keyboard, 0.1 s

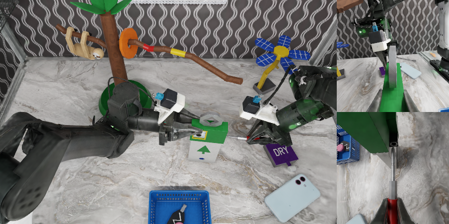R 223 594 329, -64 77 -6, 12 18 98, 15. L 76 531 329, 99 3 -11, -11 2 -99, 27. Camera 714, 1 82 57, 100 -1 0

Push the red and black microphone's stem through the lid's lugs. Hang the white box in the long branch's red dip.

R> a3 w1 x15 L> x27
